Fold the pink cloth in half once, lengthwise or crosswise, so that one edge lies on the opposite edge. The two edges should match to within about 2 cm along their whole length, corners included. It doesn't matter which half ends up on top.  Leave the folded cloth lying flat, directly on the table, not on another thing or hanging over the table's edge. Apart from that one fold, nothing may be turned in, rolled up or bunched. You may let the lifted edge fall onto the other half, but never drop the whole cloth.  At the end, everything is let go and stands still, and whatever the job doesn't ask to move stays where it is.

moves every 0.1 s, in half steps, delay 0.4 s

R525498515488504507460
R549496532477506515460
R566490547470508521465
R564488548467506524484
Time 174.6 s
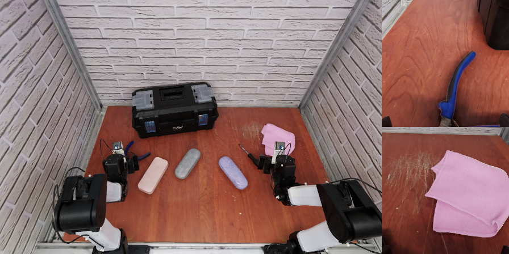C551 R593704376518542589598490485093 L424709376477548585597505523093

R554506537459504528492
R552526531450502530500
R548534521450502530500
R538530514455502527500
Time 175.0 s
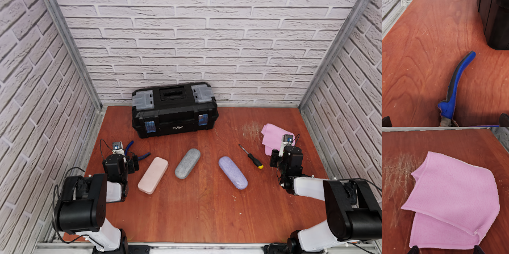C551 R603701382522549584597493479042 L424709376477548585597505523093

R527526507462500525500
R509524498472500519500
R507520498475500516500
R507514498479500515500
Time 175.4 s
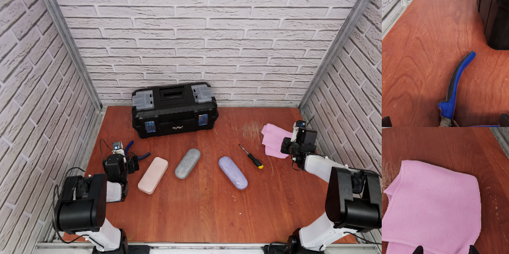C551 R615699391519565574597500475038 L424709376477548585597505523093

R513506506482502514500
R515504506487502511500
R511504505487502511500
R509506505487500511500
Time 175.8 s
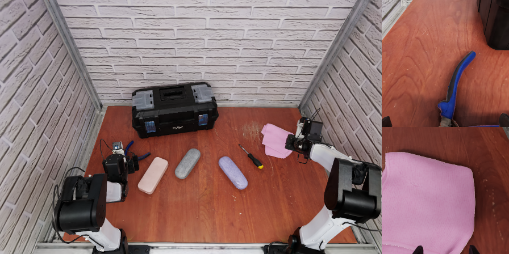C551 R618702392515575564596504473038 L424709376477548585597505523093

R511504507487500509500
R511502507489502510500
R505502503492500508500
R500504500494500507500
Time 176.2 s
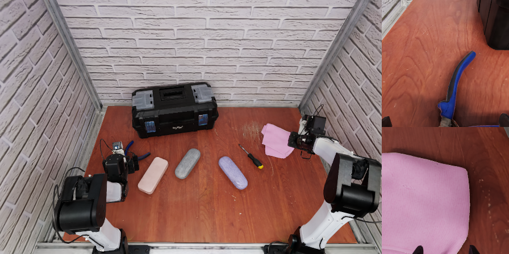C551 R621702394512580559596506472038 L424709376477548585597505523093

R497504497495500505500
hold
hold
hold
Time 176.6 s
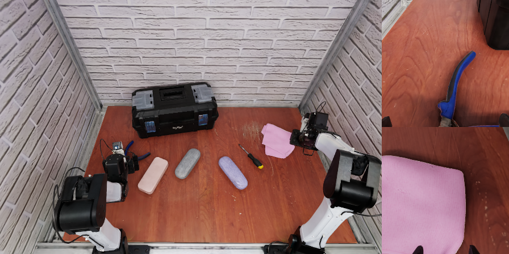C551 R623702395511582556595507470038 L424709376477548585597505523093

hold
hold
hold
hold
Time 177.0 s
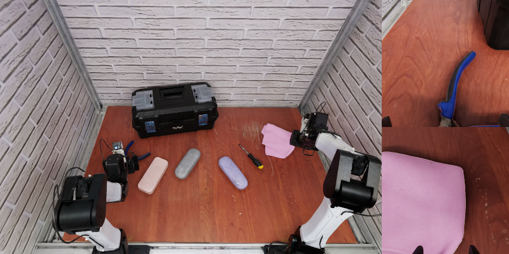C551 R623702394511583555595508470038 L424709376477548585597505523093

hold
hold
hold
hold
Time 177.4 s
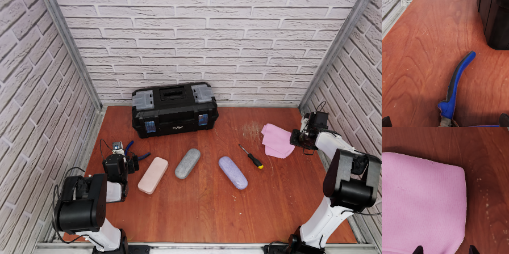C551 R623702395510583555595508470038 L424709376477548585597505523093

R515518521495498497500
R525532538488498493500
R526534536488498493500
R524536525486498490500
R523530514484498490500
R526526519487498488500
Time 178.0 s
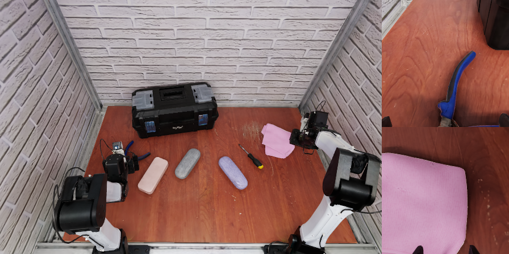C551 R623703395509584554595509470038 L424709376477548585597505523093

R524524517487498488500
R519522505488498491500
R515522498490498491500
R512522495491498494500
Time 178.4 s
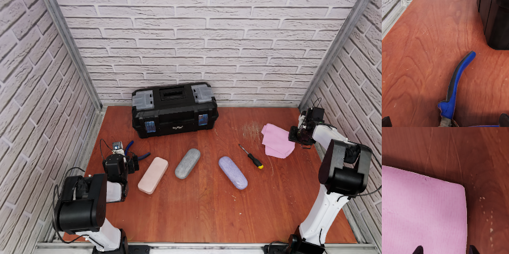C551 R627709404510586549596506471038 L424709376477548585597505523093

R512522495493500494500
R511524497495500495500
R511522497498500493500
R512520501498500493500
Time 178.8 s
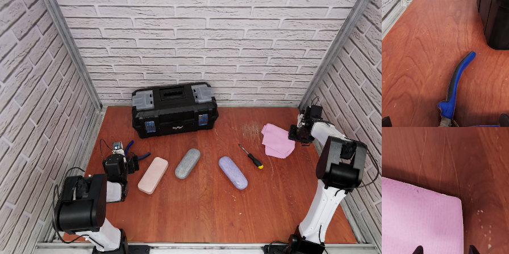C551 R628712406511588546596503472038 L424709376477548585597505523093

R512516501500500494500
R511514499498500493500
R511506499500500494500
R511504499500500494500
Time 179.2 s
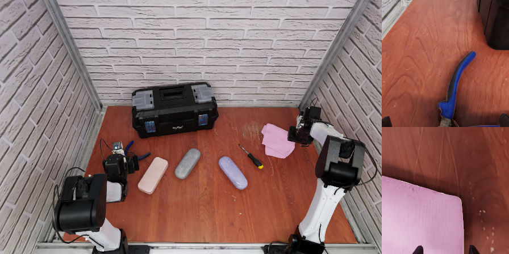C551 R629714406511589545596503472038 L424709376477548585597505523093

R511504499500500494500
R511504499500500494500
R511504499500500492500
R511504499500500492500
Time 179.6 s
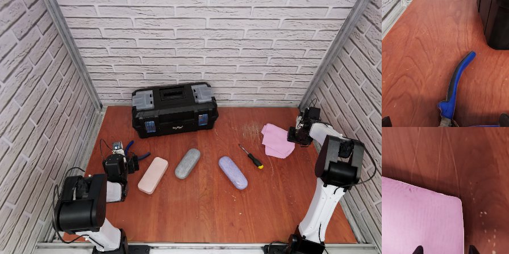C551 R629716406511589544596503471038 L424709376477548585597505523093

R509504498
R505506497
R505506497
R503506497
R503506497
R503506497
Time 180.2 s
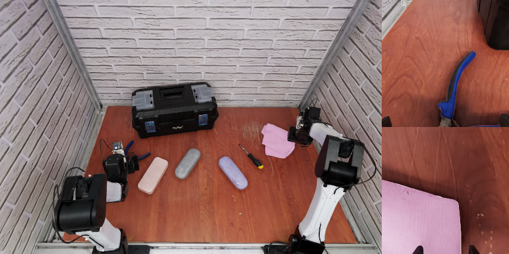C551 R629715407512589545596501471038 L424709376477548585597505523093

R503506497
R503506497
R503506497
R502508494
R499506496
R499506496
R499504496
R499506496
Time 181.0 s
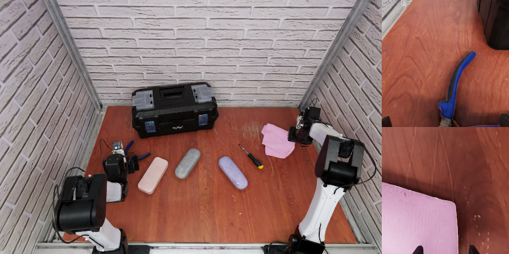C551 R630715407514588545596500471038 L424709376477548585597505523093

R499504496
R499504496
R497504495
R497506495
R499506496
R499504496
R499504496
R499504496
R499504496
R499504498
R497504495
R499504496
R499504496
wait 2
R499502498
R499502498499500502462
R498500499499500502462
R498500499499500502485
R498500499499500502492
R498500499499500502492
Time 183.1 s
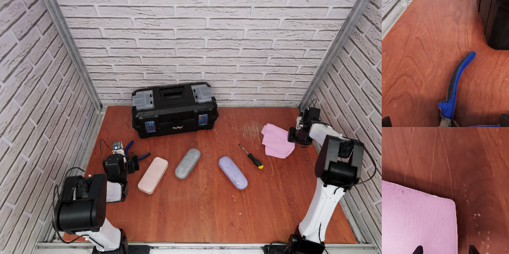C551 R630716406514589544596499472027 L424709376477548585597505523093

R498500499499500502492
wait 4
R494460500497500495492
R487420503497500489492
R468396512496500478492
R450386516496500470492
R429396516493500465492
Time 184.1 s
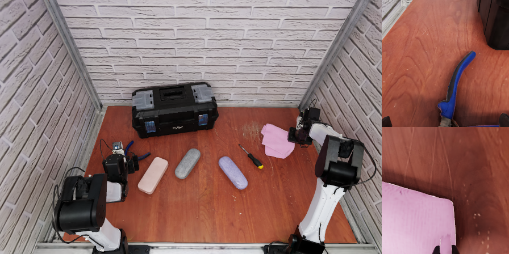C551 R630716406514589544596499471009 L424709376477548585597505523093

R427408511493502463492
R458430503496506470492
R463456500494508469492
R456476503492510467492
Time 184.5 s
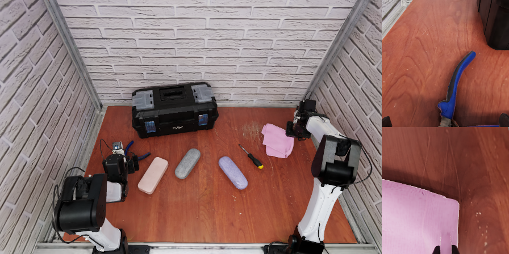C551 R625707409521589541596490474009 L424709376477548585597505523093

R468484504493510471492
R452504508492508469492
R446518508490508466492
R465512507493508471492
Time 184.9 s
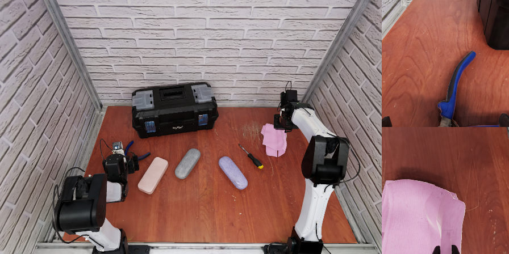C551 R613698412532586539594475477008 L424709376477548585597505523093

R467518506495508474492
R479514503496508476492
R481512507499508475492
R491508504499508479492
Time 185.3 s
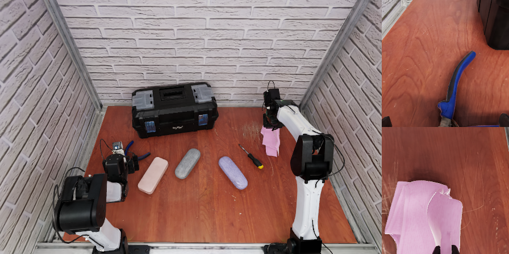C551 R605699415543583536590463477008 L424709376477548585597505523093

R487508501500506484492
R490506499500504485492
R493504502502504486492
R493506502500504485492
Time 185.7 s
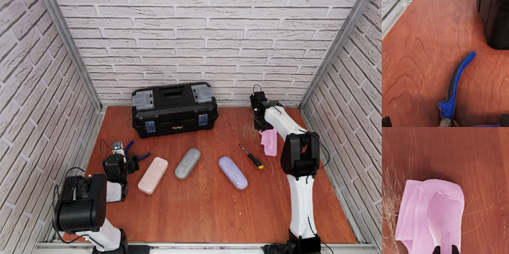C551 R598704416552579532585453479008 L424709376477548585597505523093

R493508502499504487492
R492510500499504487492
R492510498499504487492
R494506498501504488492
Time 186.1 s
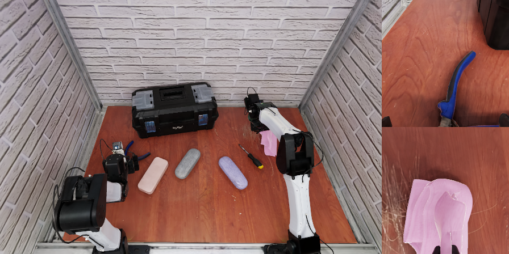C551 R596707417556577532583448479008 L424709376477548585597505523093

R496500501501502490492
R500494500502502492492
R502490501502502492492
R502490501502502492492
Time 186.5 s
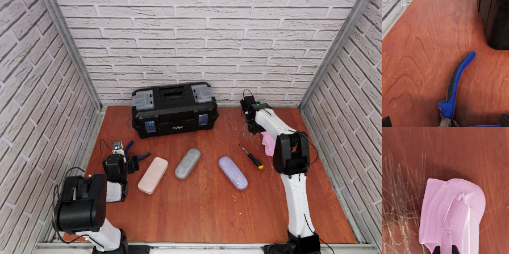C551 R595709417558575531581446479008 L424709376477548585597505523093

R502490501502502492492
R502490501502502494492
R502490501502502494492
R502492501502502494492
R502492501502502494492
R502492499502502494492
R501494498502502494492
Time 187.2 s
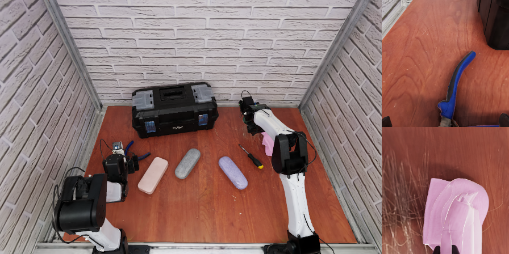C551 R594710417559575530581444479008 L424709376477548585597505523093

R502494499502502494492
R502494499502502494492
R501494498502502494492
R502494499502502494492
R502494499502502494492
R502494499502502494492
R501494498502502494492
R494484500503502497518
R484474500502502499518
R477436492507502512514
R474404483510502525500
R482382458511502536500
R490346444519502546500
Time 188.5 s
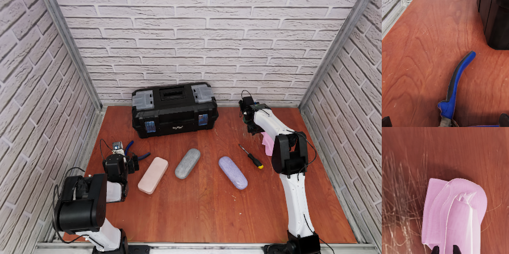C551 R594709417560574530580444479018 L424709376477548585597505523093

R492364454519502536500
R504396445521502537500
R504446437516500533500
R502476432512496532500
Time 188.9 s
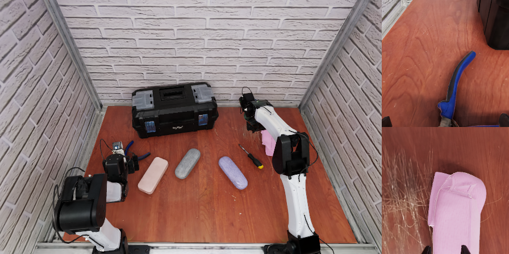C551 R591705416554579530584450479025 L424709376477548585597505523093

R495476455522496527500
R490474477529496522500
R487480486531496517500
R489482495527496514500
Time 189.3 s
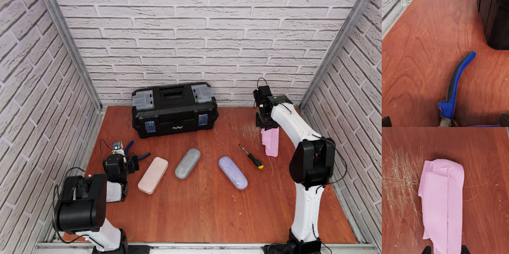C551 R593689404540585534591468475025 L424709376477548585597505523093

R490478499526498511500
R493474502524498511500
R494472500525498509500
R496472499523498508500
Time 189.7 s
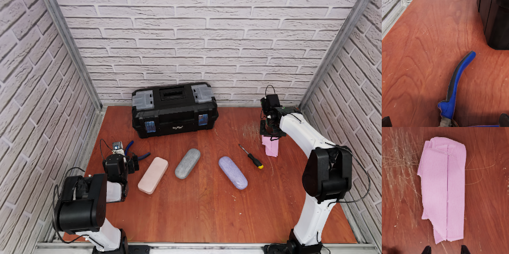C551 R593690396533586538594476474025 L424709376477548585597505523093

R496472499521498508500
R496472501521498508500
R497470503519498507500
R497468505515500506500
